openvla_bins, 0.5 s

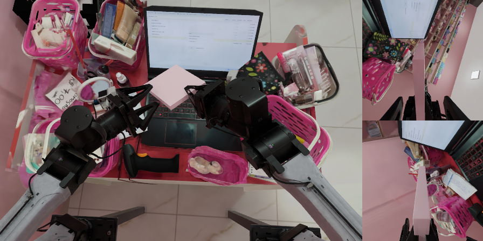R 21 -71 610, -64 -45 61, 21 67 71, 8. L -74 -56 616, 75 -57 35, -18 -68 -71, 55. Camera 860, -3 -28 -96

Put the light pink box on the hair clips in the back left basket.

128 128 128 128 128 128 3 131 125 130 128 127 128 151
